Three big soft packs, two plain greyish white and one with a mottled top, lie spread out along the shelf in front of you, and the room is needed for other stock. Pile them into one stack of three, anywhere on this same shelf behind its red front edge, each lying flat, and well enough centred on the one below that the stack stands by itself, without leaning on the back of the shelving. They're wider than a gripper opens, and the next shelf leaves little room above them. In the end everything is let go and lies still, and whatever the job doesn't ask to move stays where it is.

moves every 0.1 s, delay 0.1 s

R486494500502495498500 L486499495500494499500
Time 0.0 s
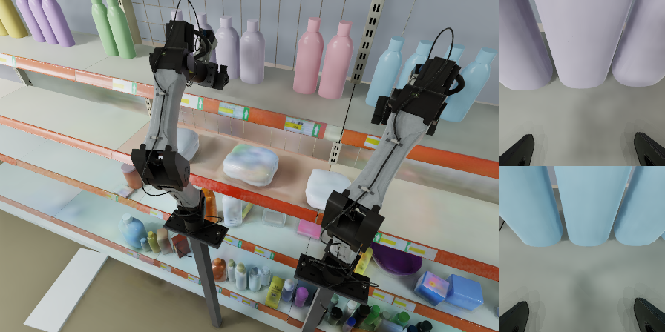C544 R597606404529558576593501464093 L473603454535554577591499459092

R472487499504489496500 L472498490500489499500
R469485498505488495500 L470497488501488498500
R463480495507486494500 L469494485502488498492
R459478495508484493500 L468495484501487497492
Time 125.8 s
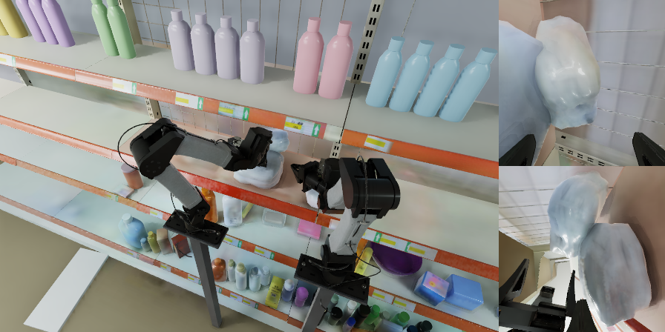C544 R538676431446519582510598484000 L514666453529535589512406533089

L496497501
L497497501
L496497501
L496497501
L496497501
L496497501
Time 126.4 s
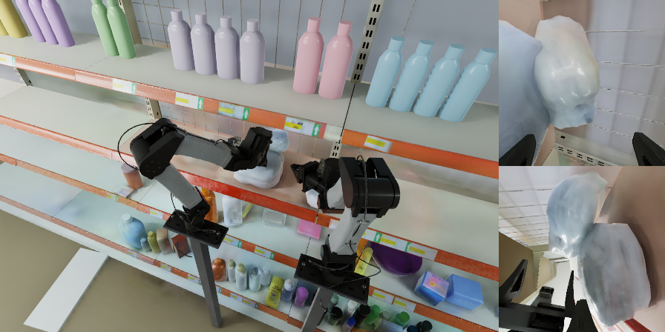C544 R538676431446519582510598483000 L514666453529535589511406533089

L496497501
L498500505498497501500
L499504509496497502500
L502506512494497501500
L503508514493497501500
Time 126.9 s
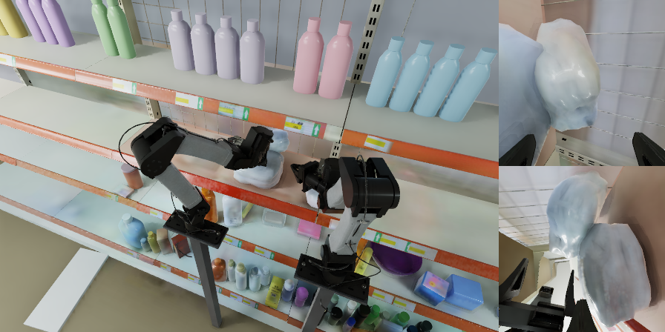C544 R538676431446519582510598483000 L514666454527537589513407535089

L504508513493498500500
L506507512493499499500
L505505508495500499500
L506504508496500499500
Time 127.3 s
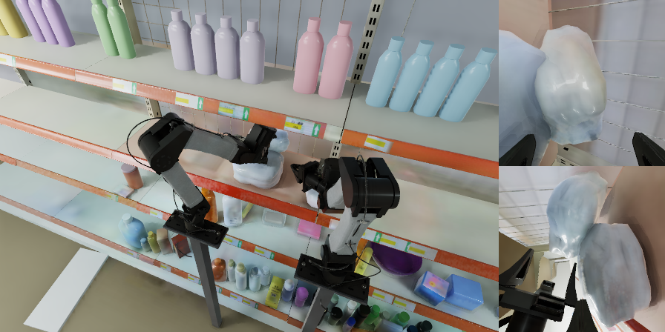C544 R538676432446519582510598483000 L514668458522542588513409540089

L505505508496500499500
L505505509496500500500
L504505509496501500500
L505504509496501500500
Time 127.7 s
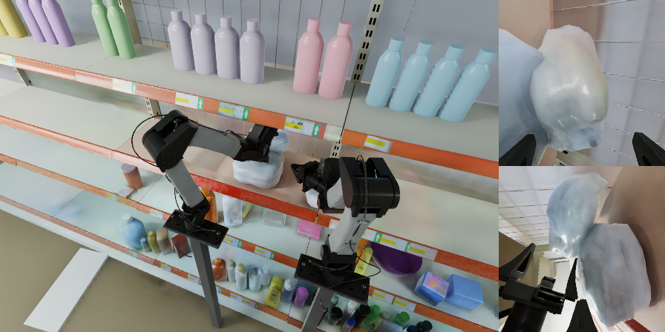C544 R538676432446519582510598483000 L515669460521544587512410542089

L505504509496501500500
L505504505496501500500
L503504503497501500500
L503503502
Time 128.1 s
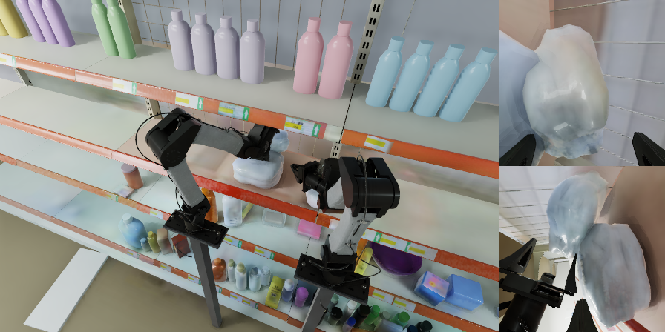C544 R538676432446519582510598483000 L516669462521546586513411544089

L502503502
L502503502
L502503502
L502503502
L502503502
L502503502
L503503502
L502502501
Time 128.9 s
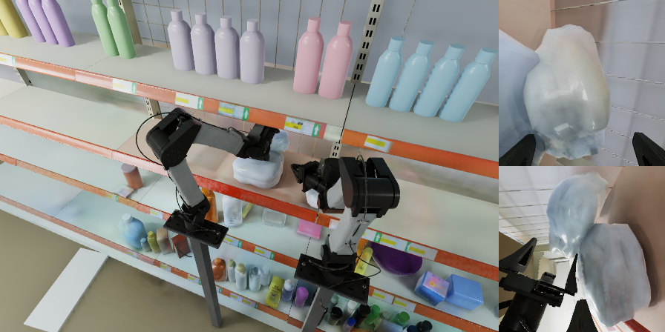C544 R538676432446519582510598483000 L516670463521547586513412545089

hold
hold
hold
L501502503
L502503506
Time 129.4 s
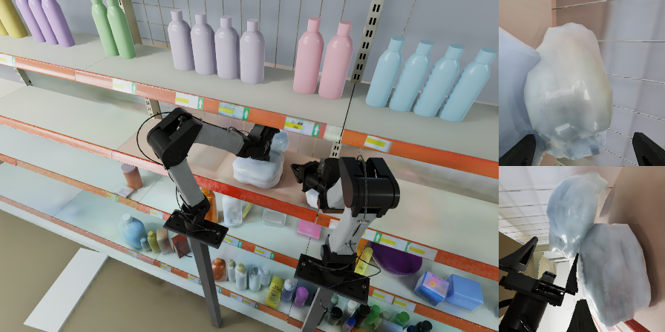C544 R538676432446519582510598483000 L516670463522547585513412546089

L503504508
L504503509
L505501510
L504501511
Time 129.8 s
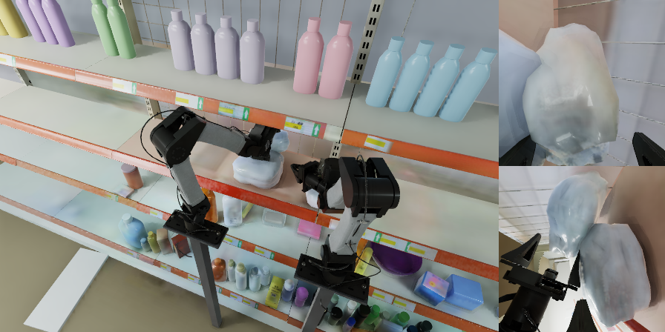C544 R538676432446519582510598483000 L516672465521549585513413547089

L504501512
L504500513
L503499512
L504499515
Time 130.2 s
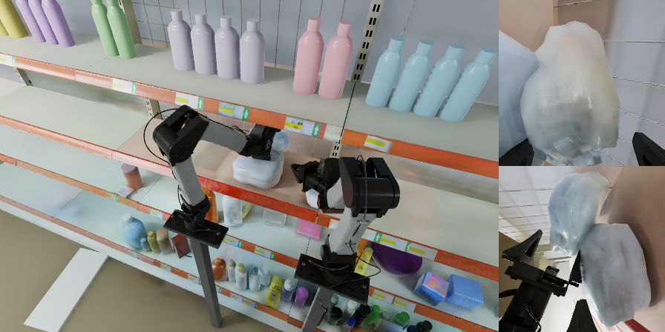C544 R538676432446519582510598483000 L517673466521549584513413547089

L504499517
L504499518
L503498517
L503496517
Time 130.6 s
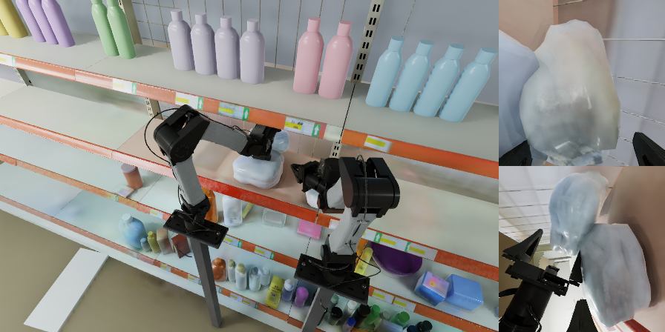C544 R538676432446519582510598483000 L518673466522550584514413548090

L502496517
L502496517502499498500
L502496517502499498500
L502496517502499498500
L502496518502499498500
L502497517
L502497517
L502497517502499498500
L502497517
L502496517502499498500
L502496517502499498500
L501498509501500499500
L501500500499502499500
hold
L500503499498501499500
L500506498497501500500
L501508501497501500500
L502510503497501500500
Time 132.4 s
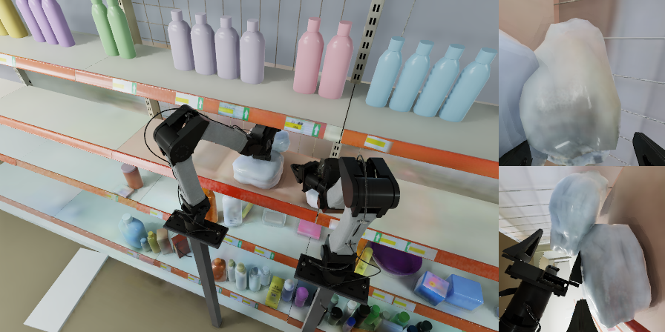C544 R538676432446519582510598483000 L518673466522550584515414548090

L503511507497501500500
L503512510497501500500
L503512510497501500500
L503511512
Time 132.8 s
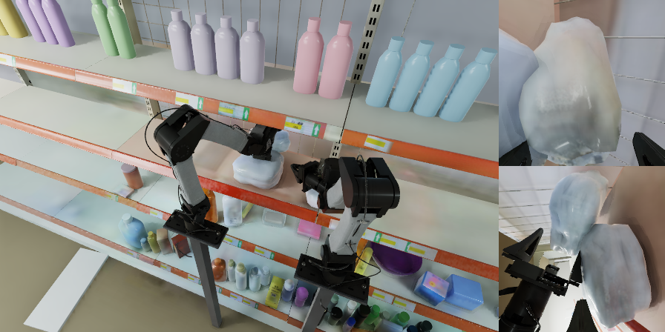C544 R538676432446519582510598483000 L518673466522551583515414549090

L504509515499500499500
L504508516
L504506518502500498500
L504505521503500498500
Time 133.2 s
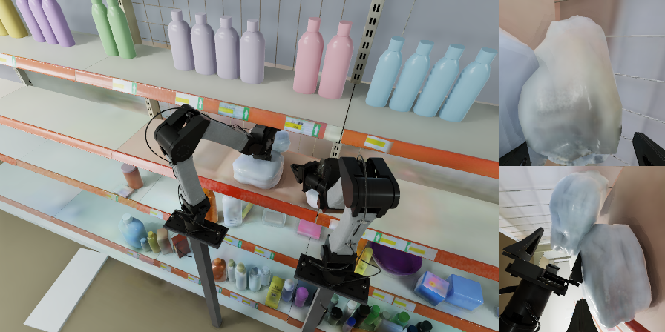C544 R538676432446519582510598483000 L518674466523552583515414549090

L503505520
L503505520
L503505520
L503505520
L503505520
L502505520
L502505520
L502505520
L502505520
L502505520
L502505520
L502505520
L502505520
L500500500500500500500
hold
L501503501
L501503501
R501501500502501496500 L498500494501501499500
R501502499503501492500 L495497487503501499500
R502503498505502488500 L490496480505504498494
R502501498506502486500 L485495476506505498494
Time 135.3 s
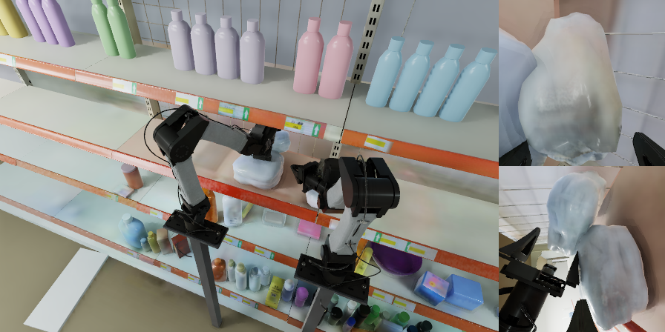C544 R538677431447521582513598483000 L518673465525550583515414548089

R502499498507502485500 L481498473506509500476
R502498497508502484500 L480502472505513501479
R502498497508502484500 L477506477504516502470
R502499496508502484500 L476508483503518503479
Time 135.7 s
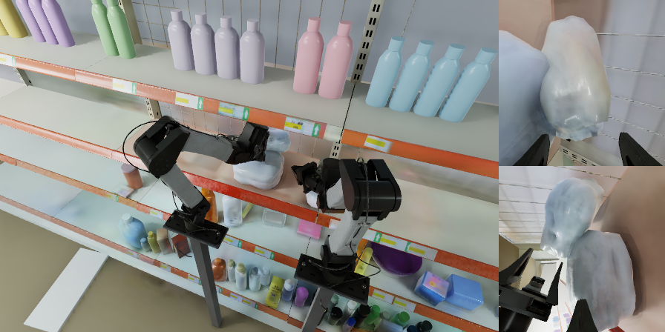C544 R538678431450525583526596487000 L512670458533543584513410541059

R502502496507502484500 L472512493501520504472
R502504496505502484500 L471514500500523505481
R500508497503503484500 L473515505499526505475
R499508499504504484500 L478517504498529505484
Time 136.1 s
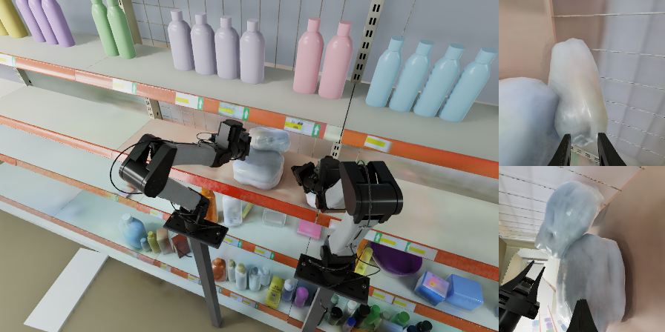C544 R538679431455528585540591491000 L498670461541542581516409539021

R500505500504503488500 L494515495498526504493
R500510502502505489500 L504513498498525503491
R498515504500506488500 L506506506500523502491
R495520507499507487500 L508504517501519502500
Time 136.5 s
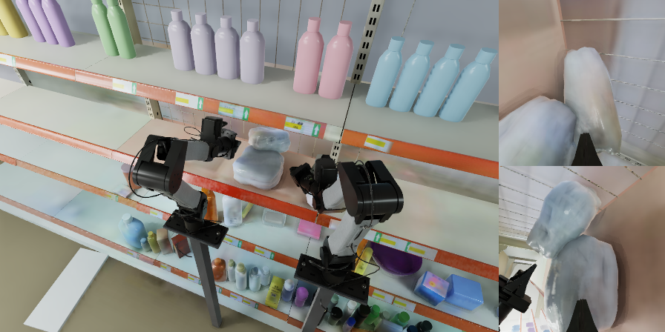C544 R537681432459531586550586492000 L490675464553547571525412540000

R496520511499508487500 L515500521503518501500
R496517515500509487500 L519499523503516501500
R496515516500509487500 L517499525503513501500
R492511516501509491500 L512497516504509501500
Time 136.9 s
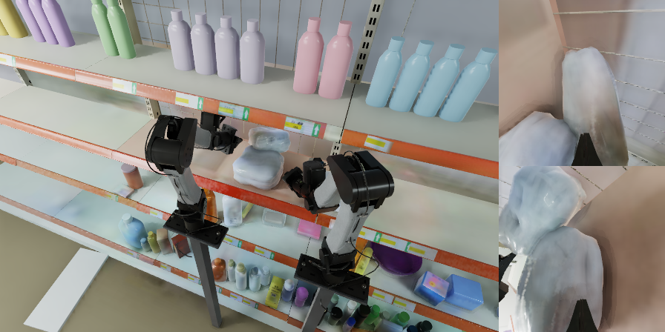C544 R533690434467540586560579486000 L493678473561550561531413539000

R489507515502508494500 L507496507504506501500
R485504515502507497500 L504495501504504501500
R483502514502508499500 L504495501504504500500
R478499514502508501500 L503497500503503500500
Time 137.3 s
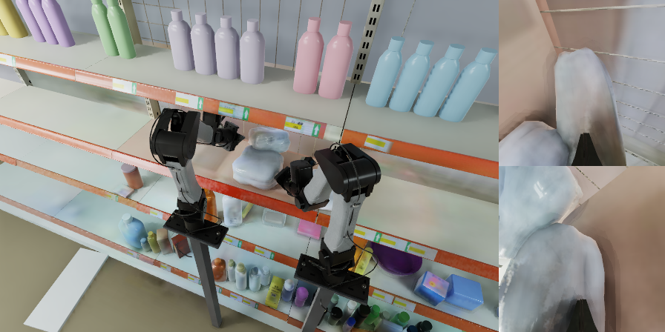C544 R529693439475542587565574483000 L495678475564550559533413537000

R473499513502507503500 L503497500503503500500
R471498513502507504500 L503498500503503501500
R471499513501508505500 L503497500503503501500
R471499512501508505500 L502498500503503501500
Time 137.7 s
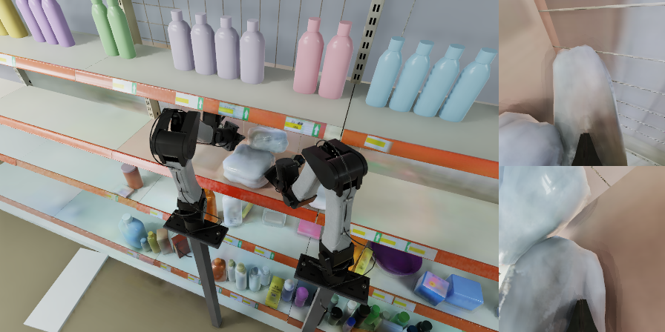C544 R520693444479540589564575482000 L495678475564549559533413537000

R471500512501508504500 L502498500503503500500
R471501512501508504500 L503498500502503500500
R471501511501507504500 L503498500502502500500
R471501511501507504500 L503498500502502501500
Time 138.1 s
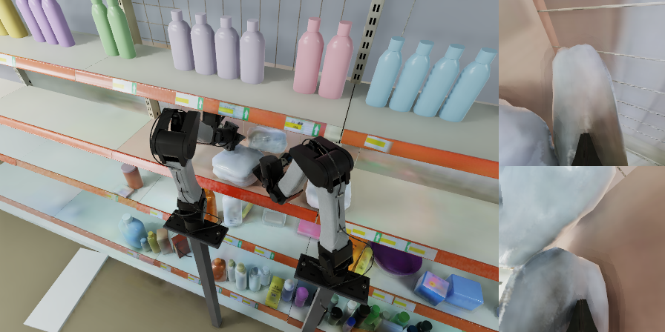C544 R510693449484538591561577479000 L495677475564549559533413536000

R471501510500506504500 L502498500502502501500
R470501510500505504500 L502498500502502501500
R470501510501505504500 L502498500502502500500
R469501510501505503500 L492491500504502499500
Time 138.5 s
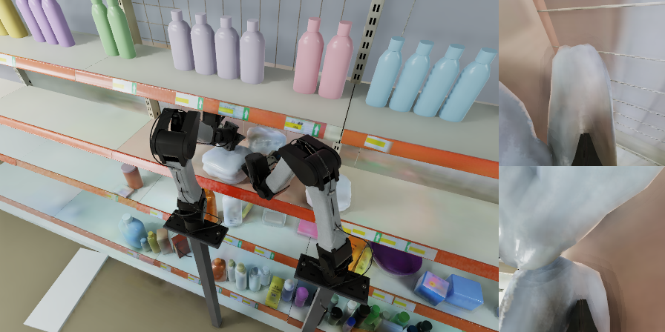C544 R501693453487537592558578477000 L495677475564549559533413536000

R470502509500504503500 L481484500505502498500
R470502509500504503500 L471480500506502497500
R471502508501504503500 L469475499508504497500
R473503506501504503500 L468477501509504497500
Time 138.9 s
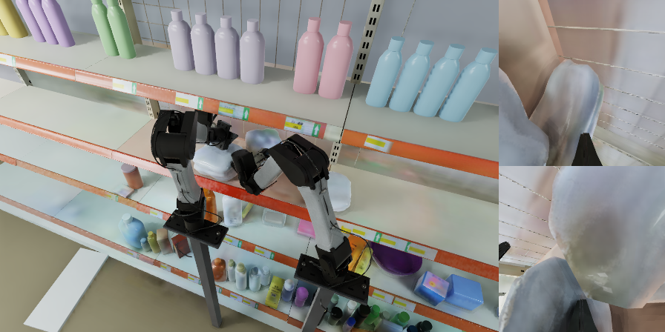C544 R491693458489536593556579476000 L486676477563548561529412538000

R476503504500504503500 L467482502508505498500
R480503503500504503500 L470487501507505499500
R489501495500505505514 L470491502507505499500
R497500486500506507510 L469495503506504499500
